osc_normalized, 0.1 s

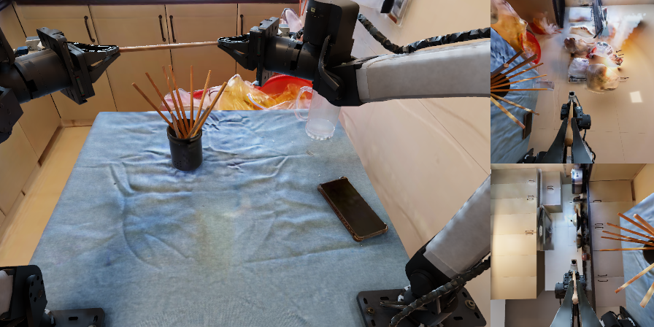R 365 6 315, 49 87 -1, -2 -1 -100, 5. L 325 193 315, 71 -70 -2, 3 0 100, 6. Camera -195 26 544, 73 -9 -68, -8 -100 4

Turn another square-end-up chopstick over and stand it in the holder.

[0.000, 0.000, 0.000, 0.000, 0.000, 0.000, 1.00, 0.000, 0.000, 0.000, 0.000, 0.000, 0.000, 1.00]
